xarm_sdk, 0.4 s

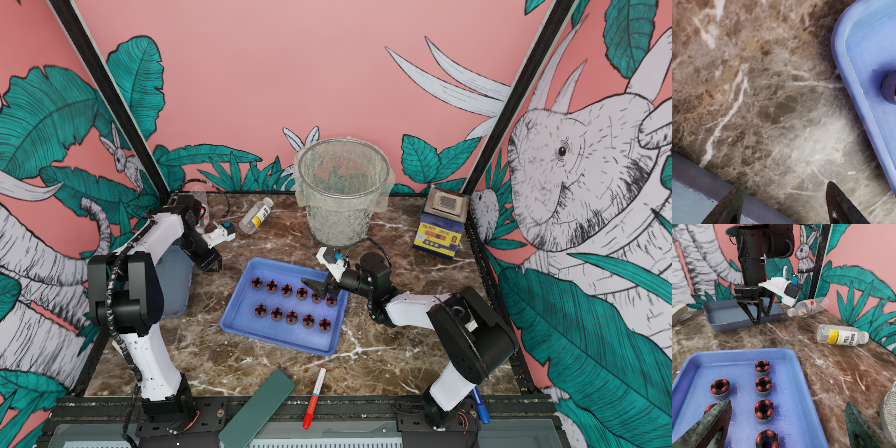R 319 6 166, 42 89 -17, 91 -42 6, 80. L 387 310 79, 10 -14 -99, -68 -73 3, 54. Camera -125 -23 900, 63 -4 -77, -1 -100 4
right.set_servo_cartesian([319.2, 6.2, 166.5, 160.6, -79.9, 84.3])
right.set_gripper_position(747)
left.set_servo_cartesian([387.2, 310.2, 78.6, 178.3, -9.6, -42.9])
left.set_gripper_position(508)

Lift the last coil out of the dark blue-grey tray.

right.set_servo_cartesian([318.9, 9.0, 167.0, 148.0, -79.5, 99.6])
right.set_gripper_position(754)
left.set_servo_cartesian([399.7, 366.4, 84.3, 178.4, -7.6, -39.5])
left.set_gripper_position(510)
